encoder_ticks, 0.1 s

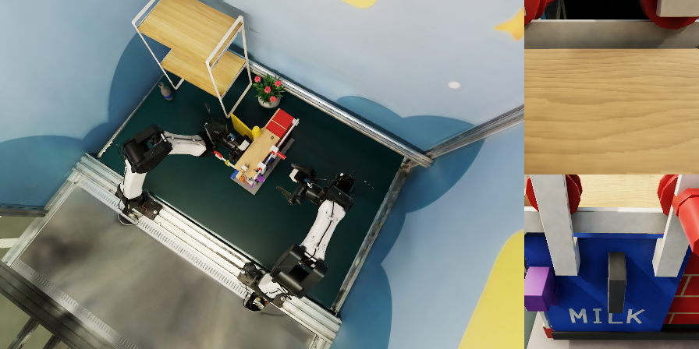R joints -4 112 85 -64 -72 -91, 375 -171 174, 6 94 -34, 100 -6 1, 91. L joints -24 127 67 59 69 2, 378 -37 133, -7 -100 0, -100 7 0, 41. Camera 183 -180 1007, 18 11 -98, 53 -84 1
2007,3324,3016,1324,1233,1009,91,1780,3498,2809,2719,2833,2069,41

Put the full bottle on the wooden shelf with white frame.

2007,3324,3016,1324,1233,1009,92,1779,3498,2809,2719,2833,2070,40
